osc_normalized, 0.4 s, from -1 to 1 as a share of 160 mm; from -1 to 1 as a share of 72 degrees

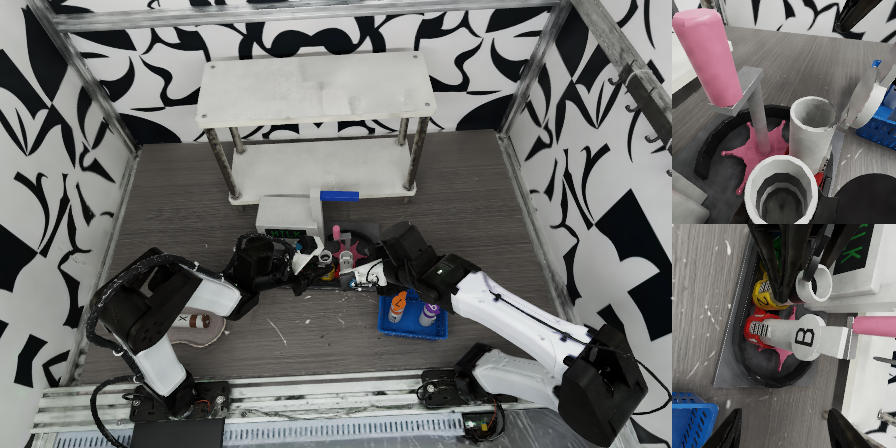R 240 -115 144, 51 40 -76, 78 15 60, 60. L 274 -10 86, 34 -88 -34, -93 -36 -1, 33. Camera -144 -34 933, 53 -1 -85, -5 -100 -2

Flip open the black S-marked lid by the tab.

[0.020, -0.019, 0.104, 0.056, -0.013, 0.033, 0.59, 0.003, -0.003, 0.061, -0.011, -0.009, -0.002, -0.17]
